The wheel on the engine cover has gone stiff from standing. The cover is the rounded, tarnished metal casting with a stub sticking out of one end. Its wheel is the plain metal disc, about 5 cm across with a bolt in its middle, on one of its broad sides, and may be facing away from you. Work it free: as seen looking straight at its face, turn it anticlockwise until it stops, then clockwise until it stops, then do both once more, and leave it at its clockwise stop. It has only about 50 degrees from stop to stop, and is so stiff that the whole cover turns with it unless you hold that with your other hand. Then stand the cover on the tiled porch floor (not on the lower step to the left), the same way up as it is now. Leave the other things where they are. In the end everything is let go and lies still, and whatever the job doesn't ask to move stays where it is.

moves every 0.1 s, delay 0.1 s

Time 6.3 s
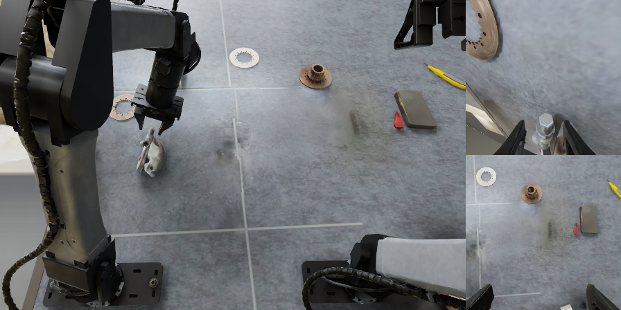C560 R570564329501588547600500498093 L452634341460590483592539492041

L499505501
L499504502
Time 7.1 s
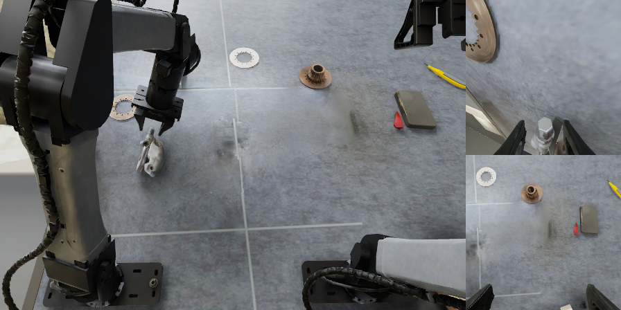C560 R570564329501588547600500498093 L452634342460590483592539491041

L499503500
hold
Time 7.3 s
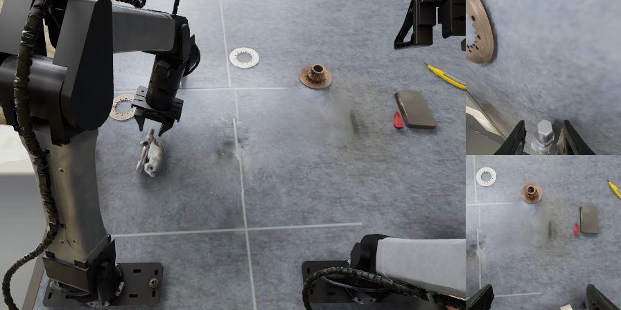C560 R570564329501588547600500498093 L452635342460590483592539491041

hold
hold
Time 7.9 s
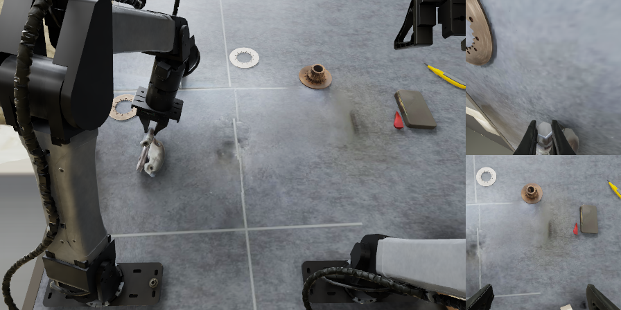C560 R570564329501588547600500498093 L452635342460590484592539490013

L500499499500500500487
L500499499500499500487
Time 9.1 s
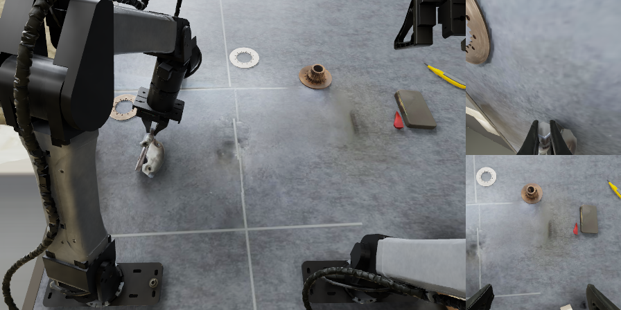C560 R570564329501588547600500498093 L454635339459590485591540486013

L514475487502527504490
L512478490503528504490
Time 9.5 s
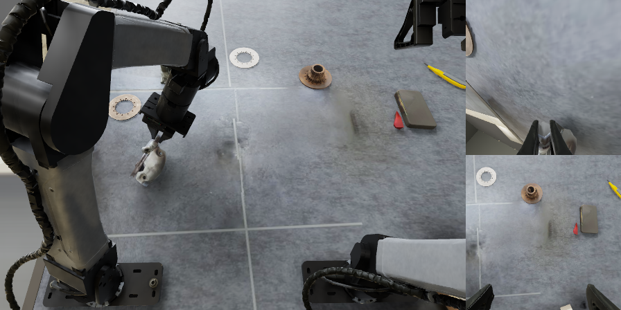C560 R570564329501588547600500498093 L458631333453588495583542463013

R484508499498493504500 L512482494504530505490
R471515499496488506500 L511483494504529504490
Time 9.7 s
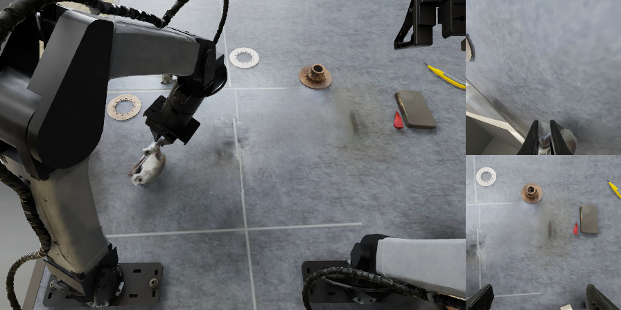C560 R570564329501588547600500498093 L460631331451587500578543455013

R460519498494483509500 L511483495504528504490
R463515499496484508500 L509484499504522504490
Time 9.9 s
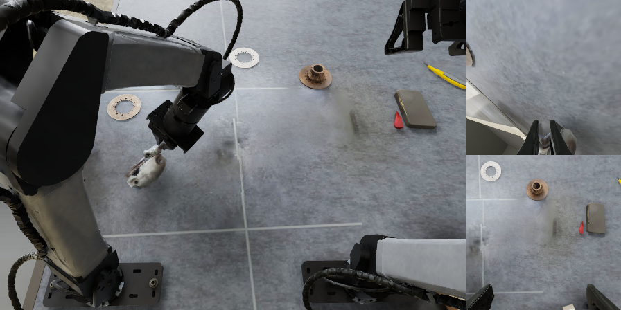C560 R566567329496590544600503503093 L462630329451587507570544444013

R462515498495483510500 L509485500504522504490
R460518498495482510500 L509486499504522504490
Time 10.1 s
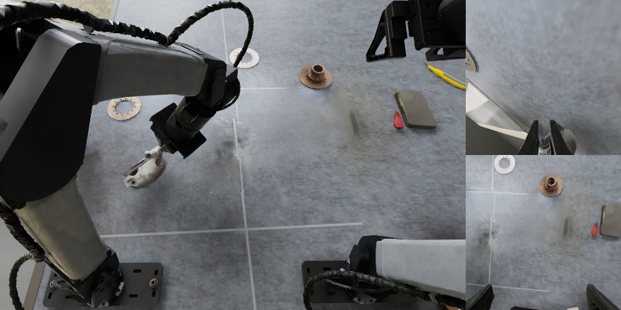C560 R560570329488591541599508512093 L464630328451586513562546436013

R463516499495484509500 L508486498504520503490
R461518499494483510500 L509485498504521503490
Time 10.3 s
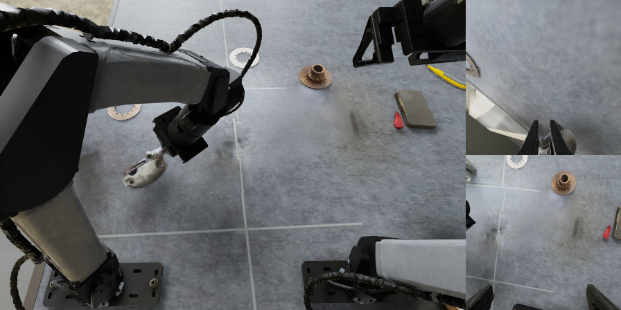C560 R554573329481591536597512521093 L465630326451585518555546430013

R459518499494482511500 L511485499505522504490
R463516498495484510500 L510486499505520504490
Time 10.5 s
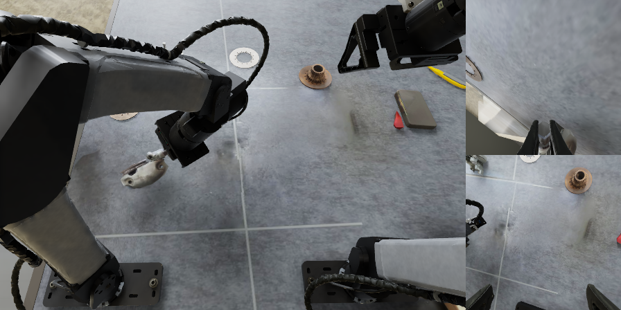C560 R549575329475591532595517527093 L466629324452585522548547426013

R461517497495483511500 L511486499505521504490
R459517497495482511500 L511486499505522503490
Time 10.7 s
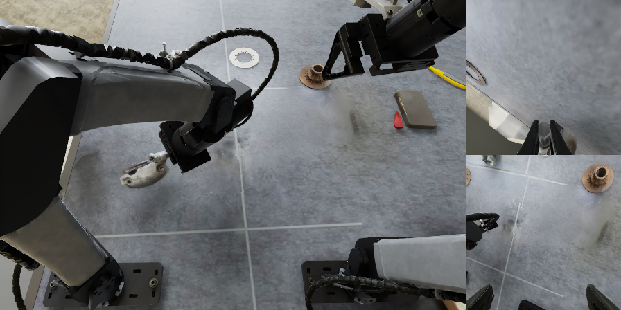C560 R545577329470591529593520532093 L468629323453584526542547422013

R463515497495483510500 L509486500505520503490
R460517497494482511500 L511486499505521503490
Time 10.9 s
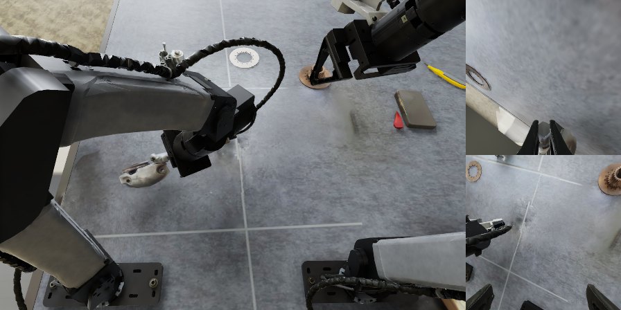C560 R539581329463590522588526540093 L469629321455584531531547418013

R459518496494482512500 L512486499506522503490
R463515495495484511500 L511487500506520503490
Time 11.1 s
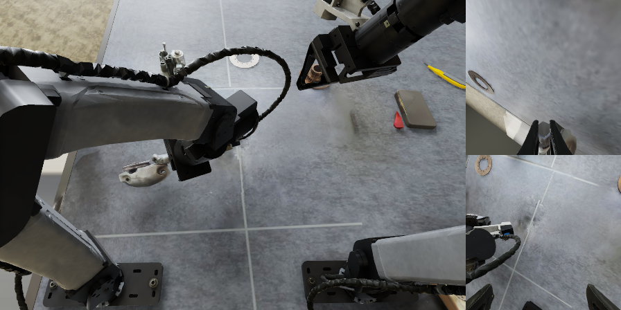C560 R534583329458589517583531546093 L470629320457583535523548415013

R461516495494483511500 L512487500506521503490
R459516495494482512500 L513487500506522503490
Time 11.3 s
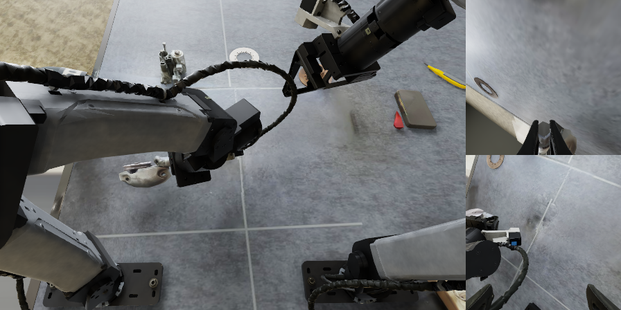C560 R529586329454588511579535551093 L472629318460583539515548414013

R462514494494483511500 L512487501506519503490
R461516493493482511500 L514487500506520503490
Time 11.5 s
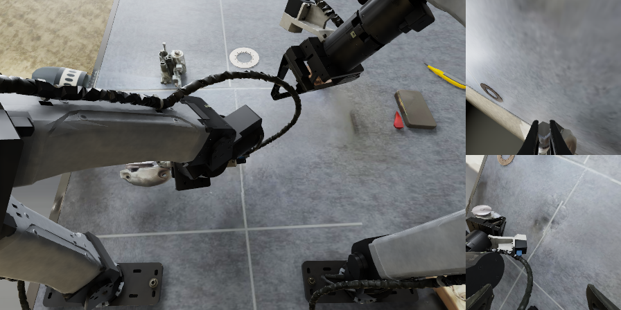C560 R524588329450586506574538555093 L473629317462582542507548413013

R459516492493482512500 L515487500506522503490
R464513492494484511500 L512487500506520502490
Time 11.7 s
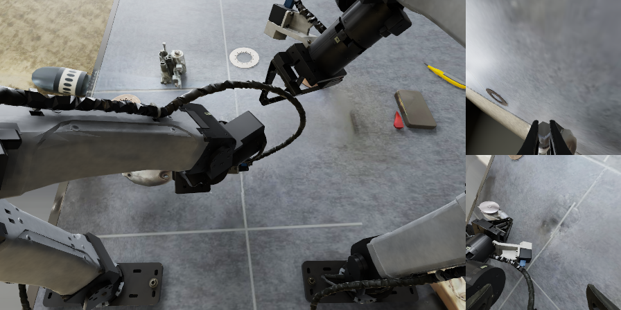C560 R519591329447585500568543560093 L474629316465582545499548412013

R462514492493483512500 L513487500506520502490
R460514491493482513500 L515486500507521502490
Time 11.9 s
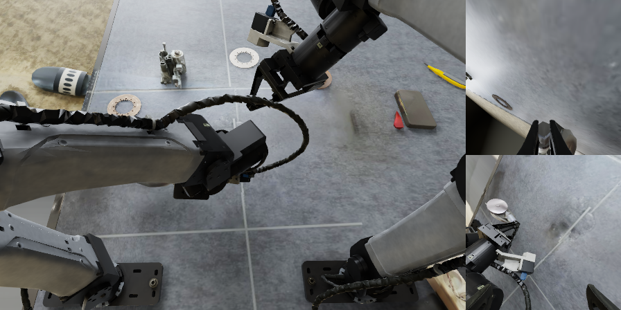C560 R513595329443582492560548564093 L475629314469582549488548413013

R464512492494484511500 L514487501507519502490
R461511493494483512500 L516488499506521502490
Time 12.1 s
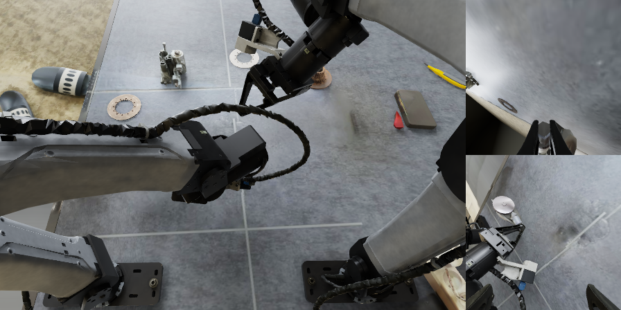C560 R507599328441579483552553567093 L477629312473581552478547415013

R459508494495482514500 L517487500507521502490
R464505495495484513500 L515487501507519501490
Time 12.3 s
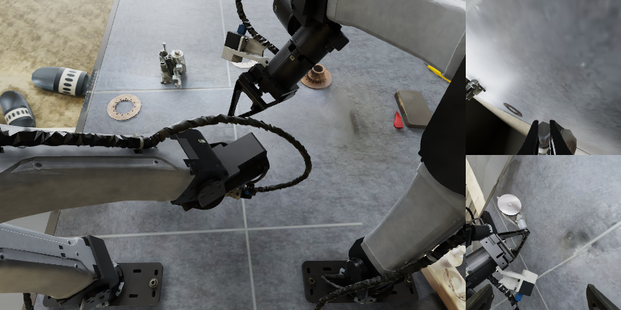C560 R504601328440577479547556569093 L478629311476581553472547416013

R462508492494484513500 L517487500507520501490
R461509491493483513500 L517487500507521501490
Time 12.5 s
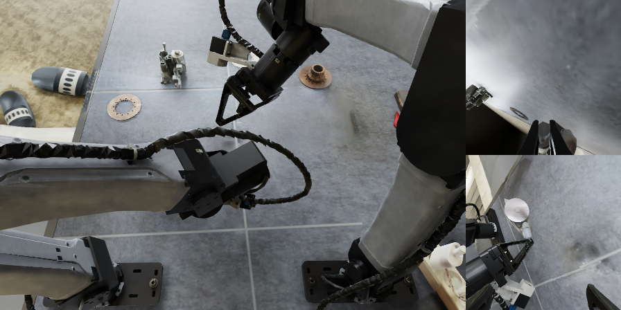C560 R497605328439573470537560571093 L479629309480581556462546420013

R465506491493485512500 L516488500507519500490
R468507488492485512500 L517487500506518500490
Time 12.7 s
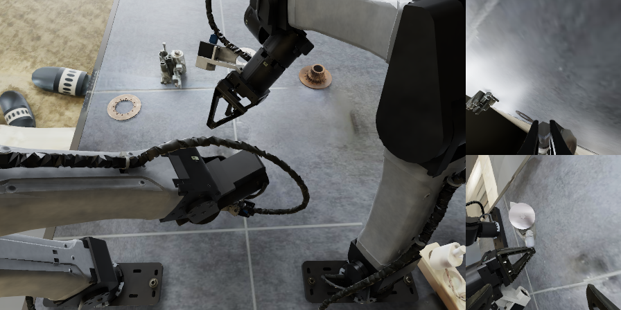C560 R491607328438570464528562573093 L480629307485580558453546424013

R474505485492487510500 L516487502506516499490
R476503486492488510500 L517488502506516499490
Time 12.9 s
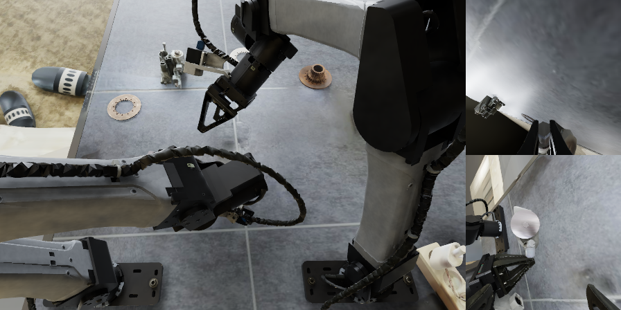C560 R488609328438568461523564574093 L481629307487580559449545427013

R478502486492489509500 L516489501506514498490
R482501485492492507500 L515489501506512498490
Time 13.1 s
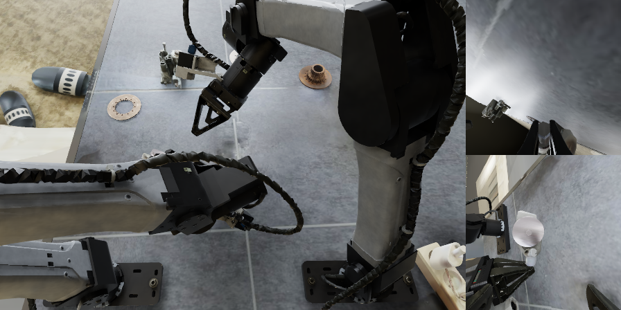C560 R484611327438564455514566574093 L482629306490580560442544432013

R487500484493495505500 L515488502505510497490
R490499484493497503500 L514488503505509496490
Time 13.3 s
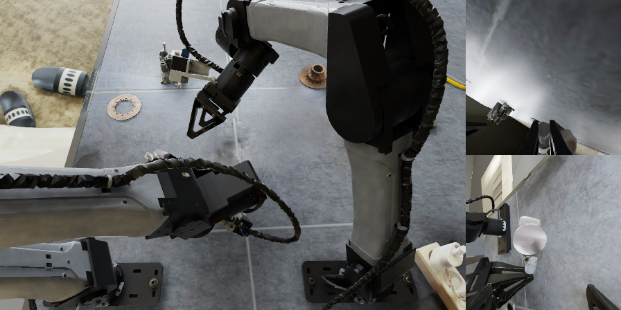C560 R482612326438563453512566574093 L483629305492580560439544434013

R490500486494498503500 L514488503505508496490
R491502487494498502500 L514489503505508496490
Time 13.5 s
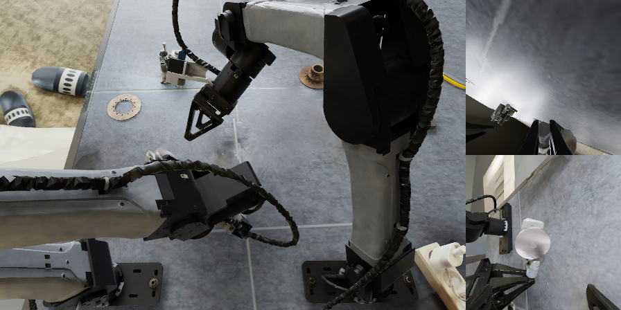C560 R481612325438562452510567574093 L483629305494579561436544436013

R491503486494499502500 L514489503505506495490
R492504486493500501500 L513489504505504495490
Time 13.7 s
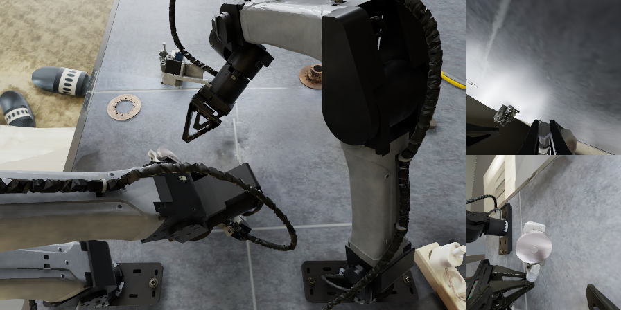C560 R480613325438562452508566575093 L483629305494579561435543438013

R494503487492500501500 L513488504504503494490
R496500490493500501500 L512488504504503494490
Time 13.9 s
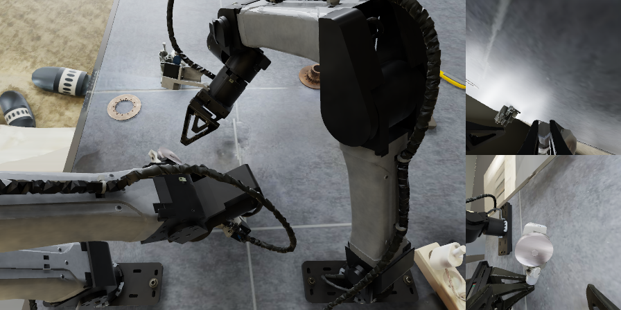C560 R479614324439562451509567574093 L483629305495579561434543438013

R497498491493500502500 L512488505504503494490
R497498491493501501500 L512488505504503494490
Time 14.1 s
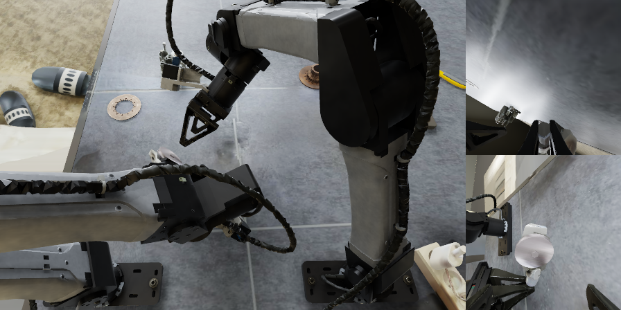C560 R479614324439562451508567574093 L483629305495579561434543439013

R497499491493501501500 L512489504504503494490
R498499491493500501500 L513489504504502494490
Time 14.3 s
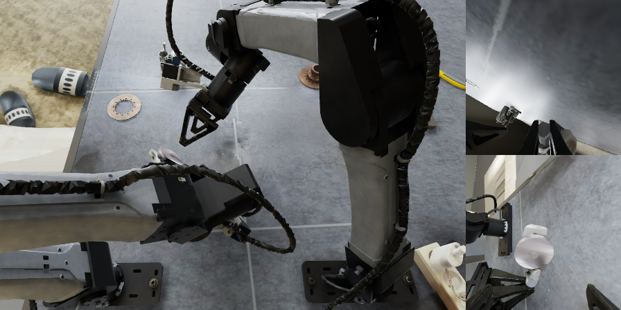C560 R479614324438562451509567574093 L483629305495579561434543439013

R498498491493500501500 L512489504504502494490
R498498491493500501500 L512489504504502494490
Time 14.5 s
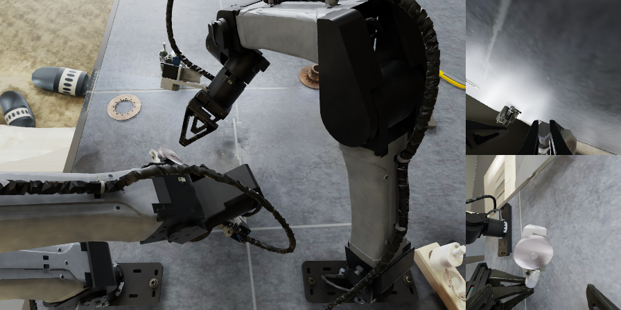C560 R479614324438562451509567574093 L484629305495579561434543439013

R498498491493500501500 L512489504504502494490
R498498491493500501500 L512489504504502494490
R498498491493500501500 L512489504504502494490
R498498491493500501500 L512489504504502494490
R499499491494500501500 L511490504504502495490
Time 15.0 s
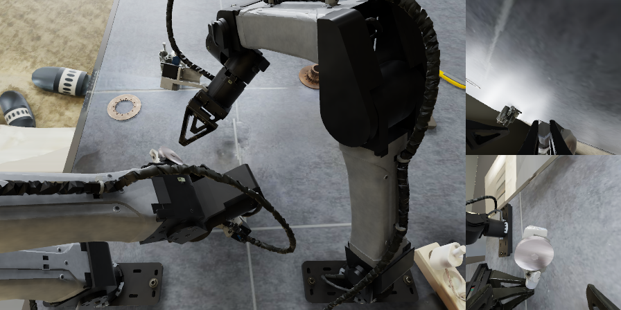C560 R478614323437561451508568573093 L484628305497579562434545440013

R499500492495500500500 L508492504503501496490
R500500494497500499500 L505494503502500498490
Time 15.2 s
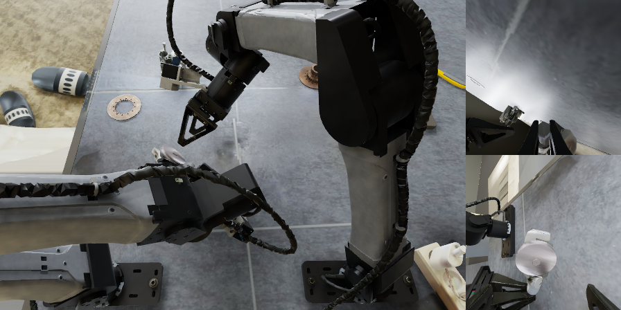C560 R478613323437559450508569572093 L485628305499578562434546440013

R501501495 L503495503
R501501496 L503495503
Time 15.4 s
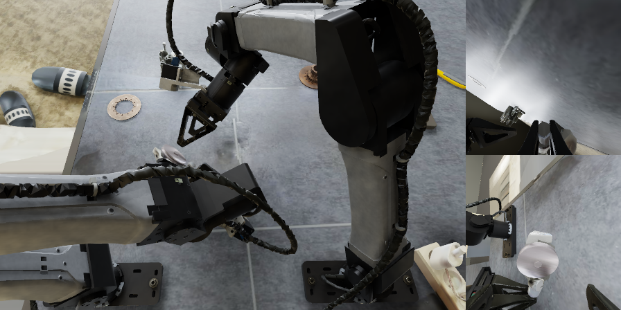C560 R478613322437559449508569572093 L486627305499578563435547441013

R502501496 L503495503
R501501497 L503495503
R501501497 L503495503
R501500497 L503495503
R501500497 L503495503
R501501497 L503496502
R502501497 L502497502
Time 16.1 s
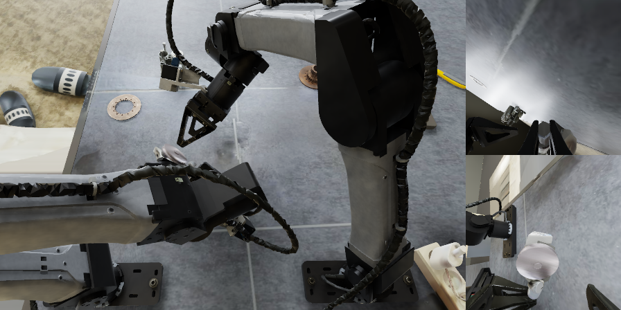C560 R478613322437559449508569572093 L486627305500578563435548441013

R501501497 L500498501
R501500497
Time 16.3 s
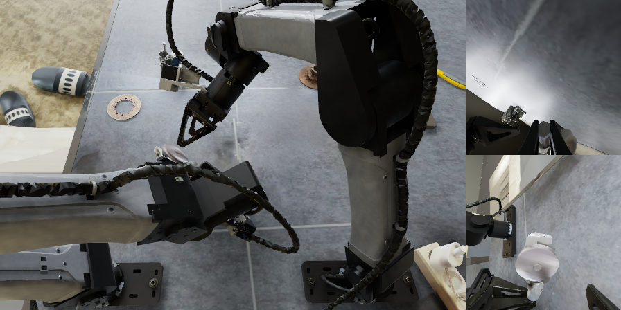C560 R478613322437559449508569572093 L486627305500578563435548441013

R502501497
R501500497
R501500497
R501501497
R501500497
R502500497
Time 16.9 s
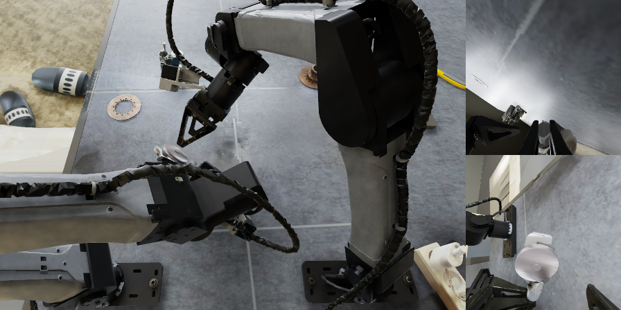C560 R478613322437559449508569572093 L486626306500577563435548441013

R501500497
R501501497
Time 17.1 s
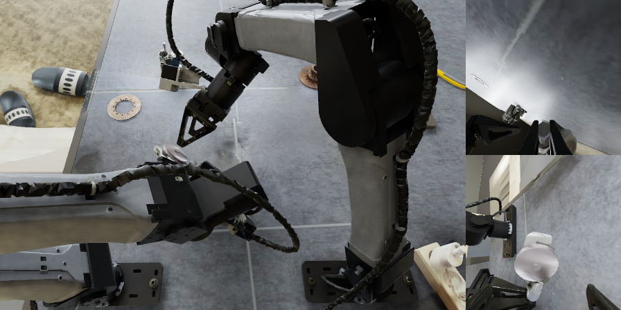C560 R478613322437559449508569572093 L486626306500577564435548441013

R501501497
R496504493496500501500
R492506490495500502500
R491507489495500502500
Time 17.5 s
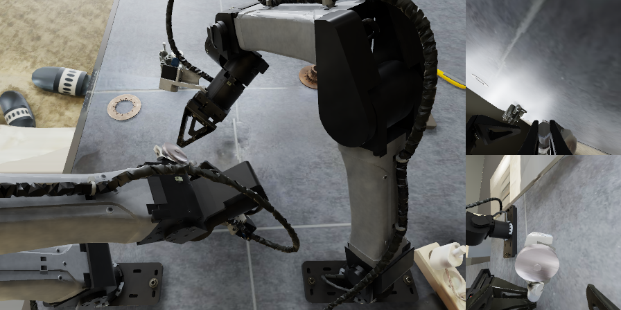C560 R477614321437557448507571570093 L486626306500577564435548441013

R491508492496500502500
R491507495497501502500
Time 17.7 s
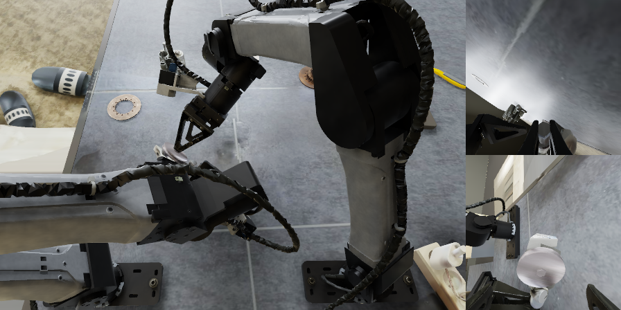C560 R476615319437556446506573568093 L486626306500577564435548441013

R492507496
R492507495
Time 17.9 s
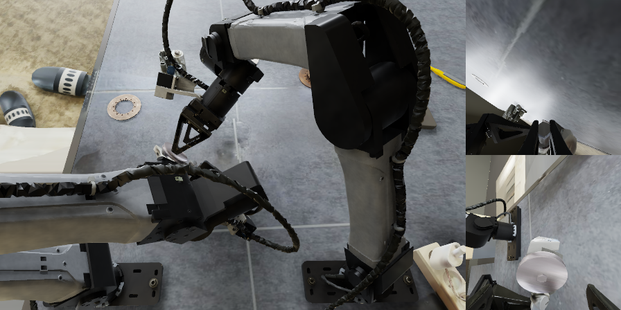C560 R475615318436555446506574567093 L486626306500577564435548441013

R494505497
R494504497
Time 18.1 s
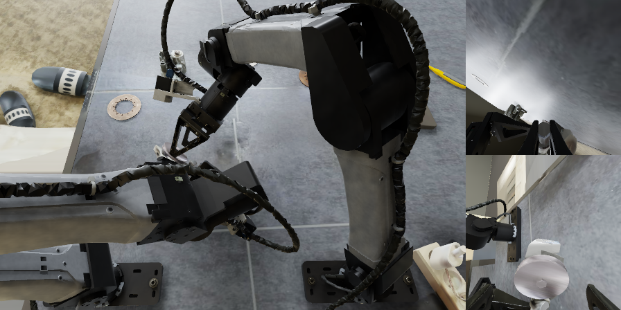C560 R474617317436554445506574567093 L486626306500577564435548441013

R494504498
R495504498
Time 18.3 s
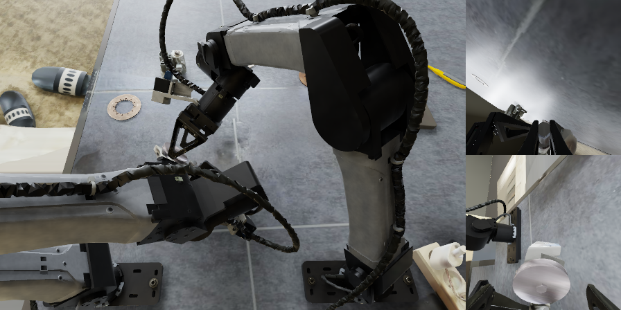C560 R473617317436554446506574567093 L486626306500577564435548441013

R496502499
R497500500
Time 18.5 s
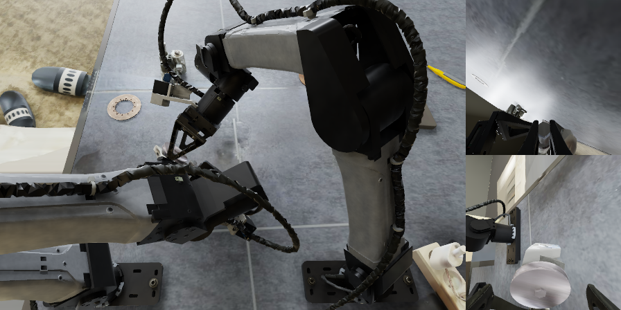C560 R473618316436554446506574567093 L486626306500577564435548441013

hold
hold
